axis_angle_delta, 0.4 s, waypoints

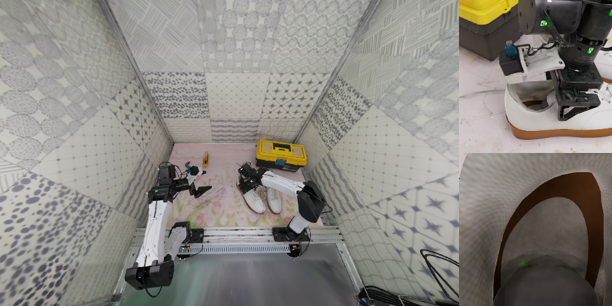R 269 -68 90, 21 12 -97, 54 -84 1, 90. L 206 173 311, 37 -87 -32, -92 -39 0, 90. Camera -101 65 913, 63 -2 -78, -1 -100 1

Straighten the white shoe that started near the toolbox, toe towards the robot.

right position: 0.4 -0.3 -2.2; rotation: 0.24 -0.19 -0.95 0.9; gripper: 9.1
left position: 0.0 0.0 0.0; gripper: 9.0
